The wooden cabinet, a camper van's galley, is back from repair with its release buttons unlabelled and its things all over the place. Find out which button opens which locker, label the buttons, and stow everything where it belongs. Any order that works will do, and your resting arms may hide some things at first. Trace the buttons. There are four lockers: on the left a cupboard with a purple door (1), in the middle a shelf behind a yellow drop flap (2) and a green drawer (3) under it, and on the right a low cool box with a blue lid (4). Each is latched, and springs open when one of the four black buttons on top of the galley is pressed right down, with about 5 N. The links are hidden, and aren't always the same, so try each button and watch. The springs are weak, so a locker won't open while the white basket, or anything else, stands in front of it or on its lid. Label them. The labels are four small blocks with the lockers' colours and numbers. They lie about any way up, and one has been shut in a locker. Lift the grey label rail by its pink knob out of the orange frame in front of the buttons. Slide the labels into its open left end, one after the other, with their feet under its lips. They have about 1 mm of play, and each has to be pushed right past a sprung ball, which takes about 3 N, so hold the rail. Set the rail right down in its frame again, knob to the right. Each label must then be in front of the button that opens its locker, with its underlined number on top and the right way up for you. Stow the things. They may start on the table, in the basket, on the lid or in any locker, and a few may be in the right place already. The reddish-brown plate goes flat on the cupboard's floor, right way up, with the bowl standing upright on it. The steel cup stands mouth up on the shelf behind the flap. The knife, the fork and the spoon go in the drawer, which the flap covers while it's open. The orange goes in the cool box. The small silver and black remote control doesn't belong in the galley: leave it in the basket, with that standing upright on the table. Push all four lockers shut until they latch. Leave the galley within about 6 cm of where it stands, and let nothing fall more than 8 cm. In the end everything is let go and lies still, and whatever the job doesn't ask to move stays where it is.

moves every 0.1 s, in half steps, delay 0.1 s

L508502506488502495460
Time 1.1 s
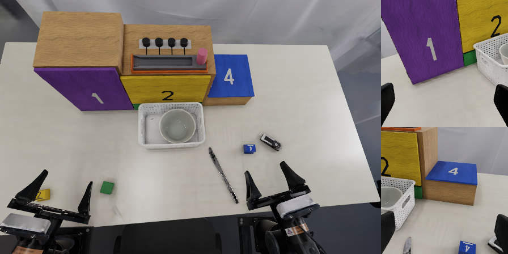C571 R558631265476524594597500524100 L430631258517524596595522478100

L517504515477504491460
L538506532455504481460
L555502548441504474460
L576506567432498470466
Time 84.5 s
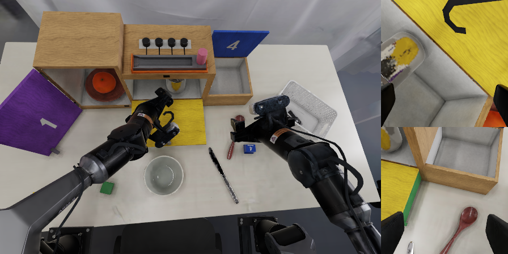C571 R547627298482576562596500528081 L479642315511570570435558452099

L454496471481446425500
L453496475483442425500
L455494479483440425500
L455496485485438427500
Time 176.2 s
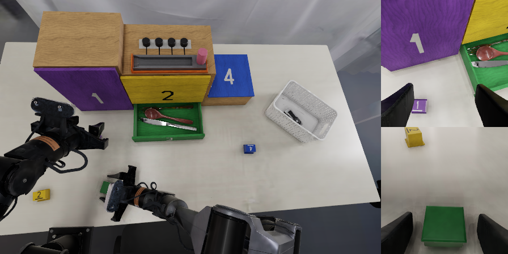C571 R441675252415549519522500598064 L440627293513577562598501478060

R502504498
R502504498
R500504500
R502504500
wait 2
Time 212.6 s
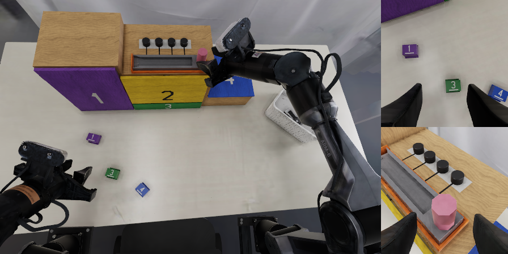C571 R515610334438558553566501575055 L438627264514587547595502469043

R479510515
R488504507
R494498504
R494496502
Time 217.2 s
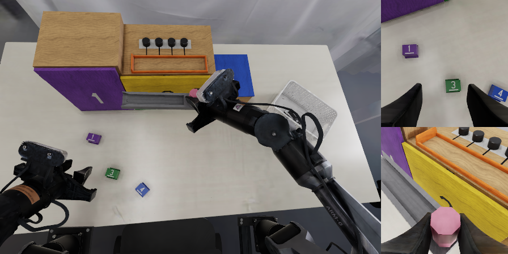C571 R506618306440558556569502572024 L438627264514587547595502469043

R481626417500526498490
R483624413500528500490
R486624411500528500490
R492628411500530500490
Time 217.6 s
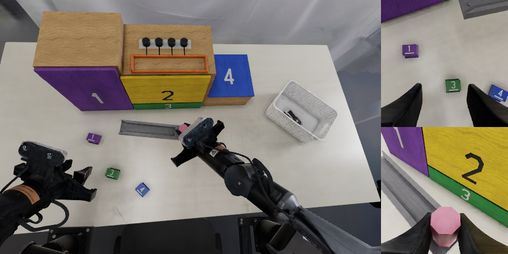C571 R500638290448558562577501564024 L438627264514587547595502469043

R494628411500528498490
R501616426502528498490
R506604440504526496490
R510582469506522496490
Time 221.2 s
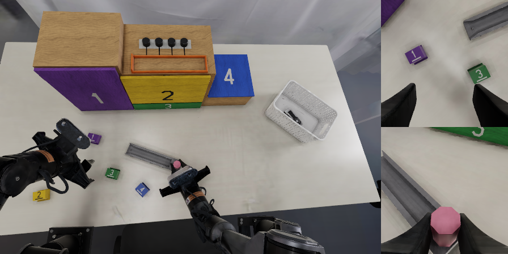C571 R498670271463557574590500545024 L434638275506596527570515430056

L472566558482584527500
L472568558482584525500
L468568558483584521500
L466566556483584519500
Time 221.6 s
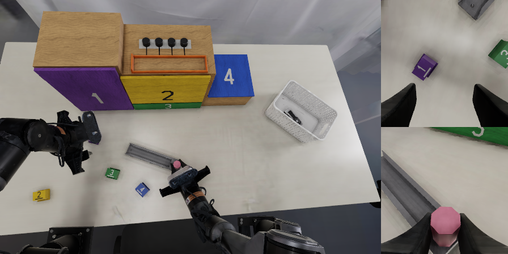C571 R498670271463557574590500545024 L431649285503599514530512405056

L469558548485576515500
L473552540485568513500
L480540527487552509500
L483532517490538505500
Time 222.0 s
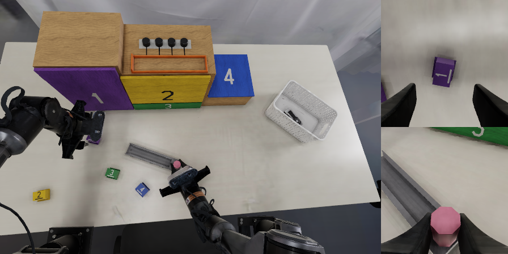C571 R498670271463557574590500545024 L427658294500600506489506401056

L488520503492522503500
L492514498494512504500
L494508494494504502500
L495508492494502502500
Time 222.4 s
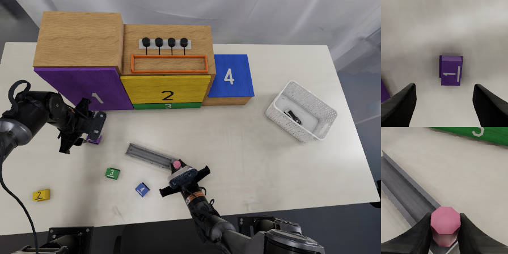C571 R498670271463557574590500545024 L426660296500600505477505403056

L495508492494502502500
L495508490494502502500
L497506492
L496504494
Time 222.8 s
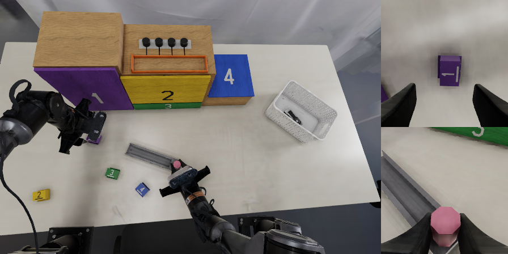C571 R498670271463557574590500545024 L426660296500600503477503403056

L498502496
hold
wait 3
L500522496
L502544492
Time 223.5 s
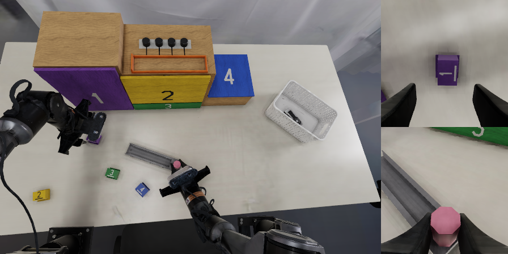C571 R498670271463557574590500545024 L426661295499600502477502403056

L502556494
L502556502
L501548508
L503542508
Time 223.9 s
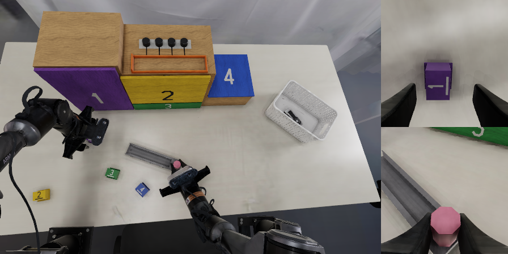C571 R498670271463557574590500545024 L425669293499600499477499403056

L503528508
L503514508
L504504506
L504502506
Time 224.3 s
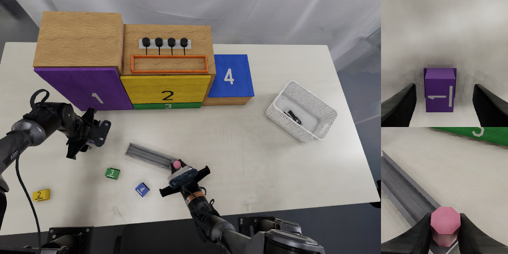C571 R498670271463557574589500545024 L425673293499600500477500403056

L504502504
L504502504
L504502504
L504500504
hold
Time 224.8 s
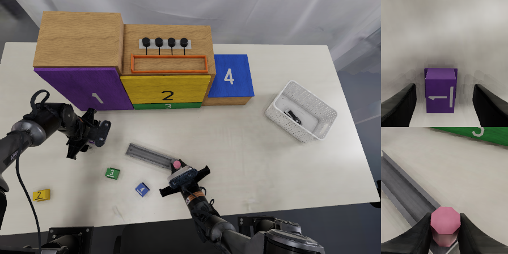C571 R498670271463557574589500545024 L425674293499600501476501403056

hold
hold
hold
L502500500500502500460
L502500500500502500460
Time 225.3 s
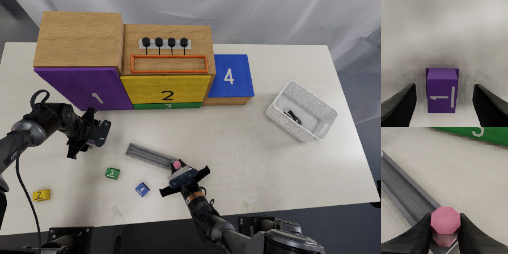C571 R498670271463557574589500545024 L425674294499600501477501403049

L502500500500502500460
L502500500500500500475
L502500500500500500475
L500500500500500500475
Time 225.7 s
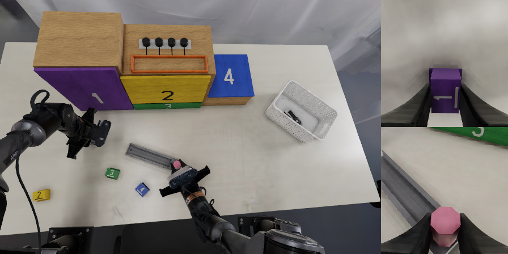C571 R498670271463557574589500545024 L425674294499600502476501403025

L502480500
L502462498
L500454500
L500448502
L498462502
L498476502
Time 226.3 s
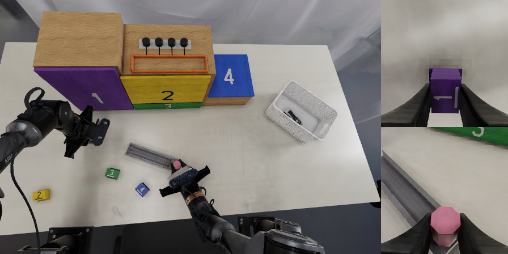C571 R498670271463557574589500545024 L426669294499600502476501403025

L498484502
L498486502
L498486502
L498486502
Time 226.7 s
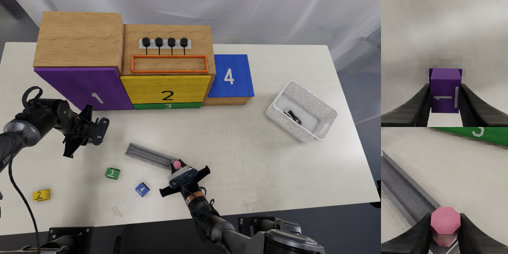C571 R498670271463557574589500545024 L426668294499600502476501403025

L498488502
L498492502
L498496500
hold
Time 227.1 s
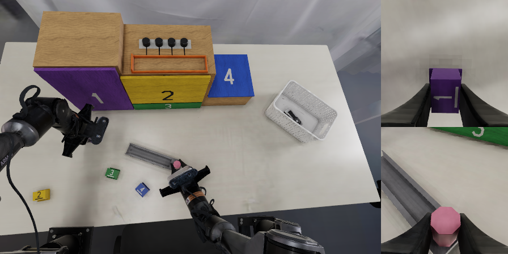C571 R498670271463557574589500545024 L426666294499600502476502403025

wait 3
L518504495500502502490
L537508492
L569514484500508502490
L592518478502510502490
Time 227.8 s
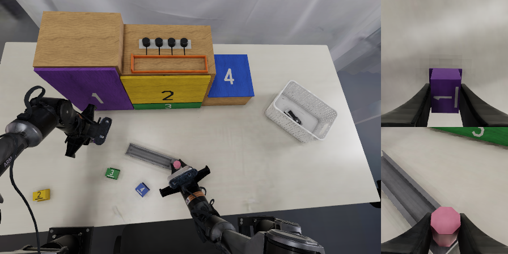C571 R498670271463557574589500545024 L429666293498600502475501403025

L591522480504510502490
L583524483504508500490
L559522490504506500490
L541524493
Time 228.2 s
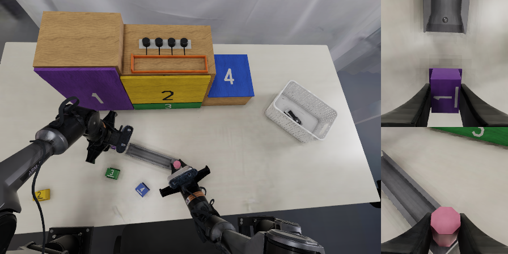C571 R498670271463557574589500545024 L444668290498600502470501405025

L520522495
L510518499
L504516498
L502514500
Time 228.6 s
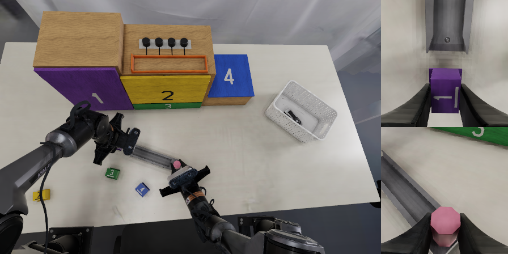C571 R498670271463557574589500545024 L447669289498600503469502405025

L502512500
L502512500
L500510498
L500506498
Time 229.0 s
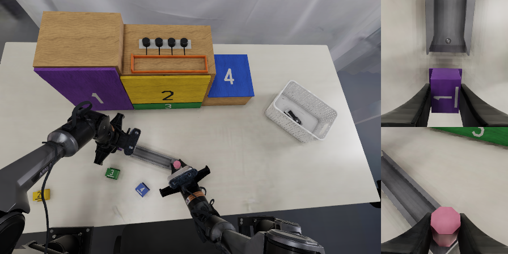C571 R498670271463557574589500545024 L447670289498600503469502405025

L500504498
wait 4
L504502496
L510502495
L510502495
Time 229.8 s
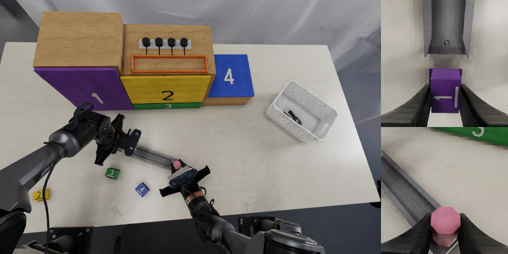C571 R498670271463557574589500545024 L448671289497600503469502405025

L510502497
L512502495
L510502497
L512502497
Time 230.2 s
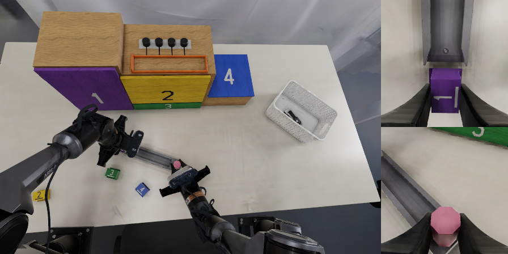C571 R498670271463557574589500545024 L450672288497600503469502405025

L512502497
L510502497
L510500497500500498490
L512500497
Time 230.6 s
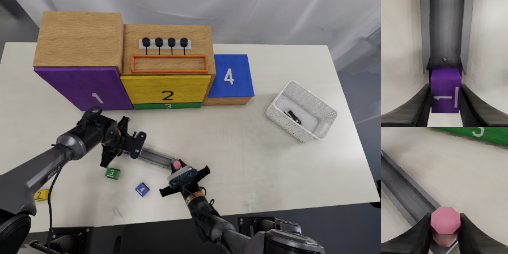C571 R498670271463557574589500545024 L451672287497600503469502405025

L514500497
L518500495
L522498493
L525498492498500496490
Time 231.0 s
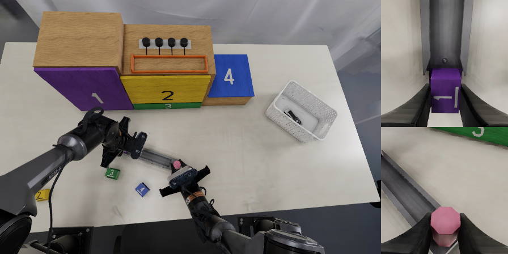C571 R498670271463557574589500545024 L452672287497600503468502405025

L529500492
L531500490
L533500488
L533500486496498496490
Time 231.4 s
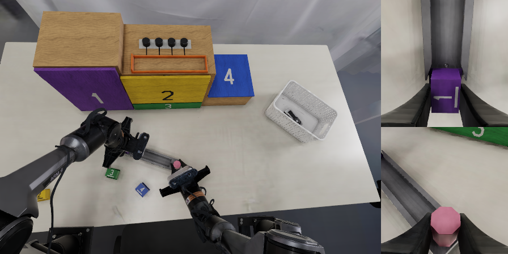C571 R498670271463557574589500545024 L454672287497600504467503406025

L531500488496496496490
L525500492
L522500495
L522500493
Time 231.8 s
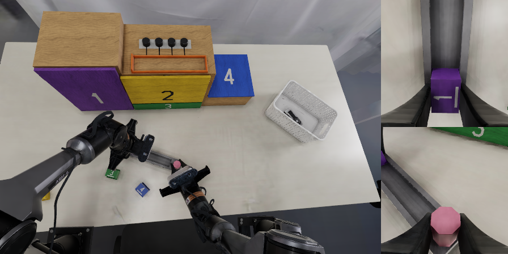C571 R498670271463557574589500545024 L458672285498600504468503405025

L522500493
L522500493
L522500493
L522498493
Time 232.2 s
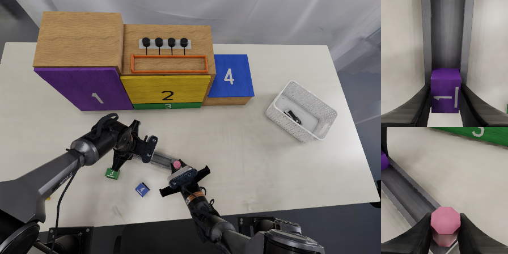C571 R498670271463557574589500545024 L460672284498600504468503405026

L522498493
L522498493498498496490
L520498493
L514498497
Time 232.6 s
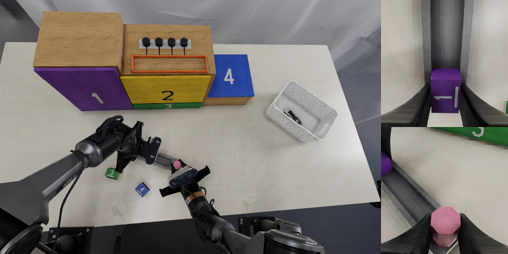C571 R498670271463557574589500545024 L463672283498600504468503405026

L510498499
L508498499
L508498501
L508498501
L508498501
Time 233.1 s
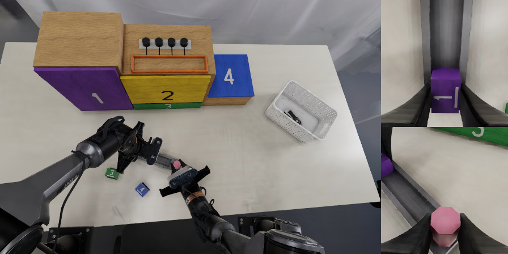C571 R498670271463557574589500545024 L464672283499600504468503405026

L506498500
L504498498
hold
hold
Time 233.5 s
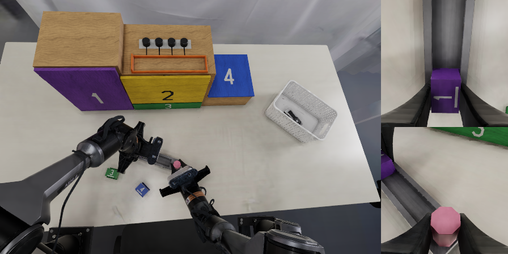C571 R498670271463557574589500545024 L464672283500600503469503405026

hold
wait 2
L498500502500502500531
L498500500500500500531
L500500500500502500525
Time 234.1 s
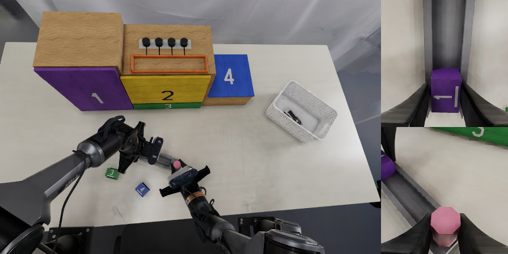C571 R498670271463557574589500545024 L465672283500600503469503405040

L498500500500500500506
hold
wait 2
L498478500
L498456500
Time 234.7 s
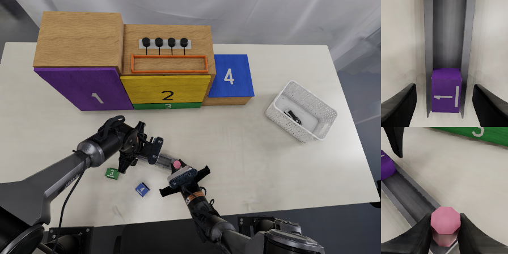C571 R498670271463557574589500545024 L465672283500600503469503405055

L498442500
L498436500
L483456487
L466474472500496500500
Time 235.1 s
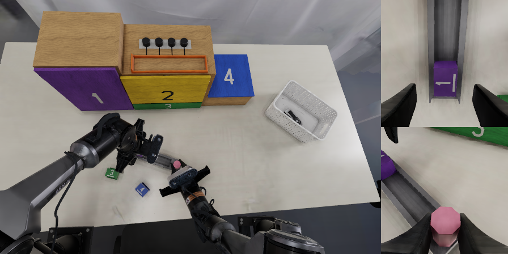C571 R498670271463557574589500545024 L465664283500600503469503405055

L439490448500494502500
L416498429498492502500
L414500428500492502500
L422498437502492500500
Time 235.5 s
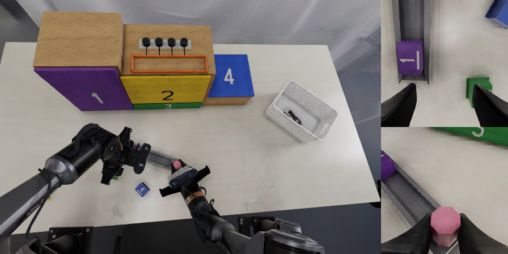C571 R498670271463557574589500545024 L455662273498600500472500404055

L445498456504494500500
L458498469504496500500
L477500487
L488500497
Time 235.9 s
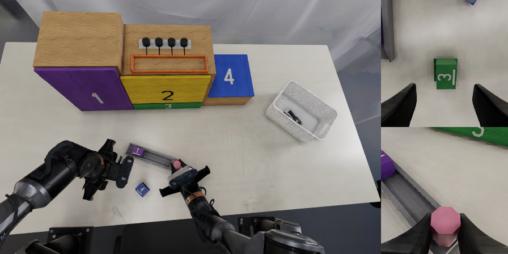C571 R498670271463557574589500545024 L446661265498600499476499403055

L494500504
L496500506
L496500504
L496500504
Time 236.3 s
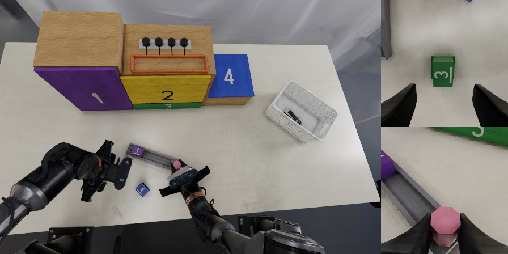C571 R498670271463557574589500545023 L445661264498600500476499403055

L496500504
L498500504
hold
hold
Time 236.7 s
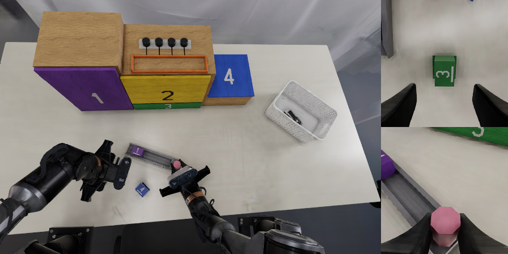C571 R498670271463557574589500545023 L445661265499600501476501403055

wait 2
L500522498
L502542498
L502554498
L502556500
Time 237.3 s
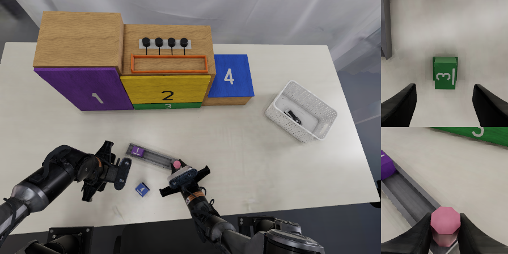C571 R498670271463557574589500545023 L445664265499600502476502403055

L500552500
L500548500
L502532498
L502518498
